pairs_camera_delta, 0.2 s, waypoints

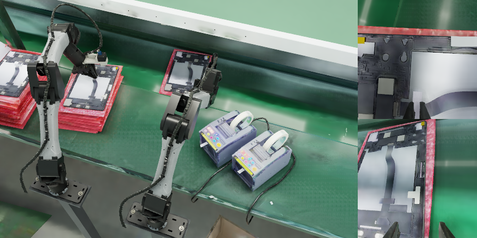R 102 -140 1526, -3 -28 96, 96 27 11, 43. L -348 -180 1482, 46 55 69, -9 81 -58, 8. Camera 1203, -1 -59 -81

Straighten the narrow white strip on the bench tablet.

R: position x=+0 y=+0 z=+0 rotation rx=+0.0 ry=+0.1 rz=+0.0 grip=+1 | L: position x=-2 y=+1 z=-4 rotation rx=-1.3 ry=+0.4 rz=-0.9 grip=-2
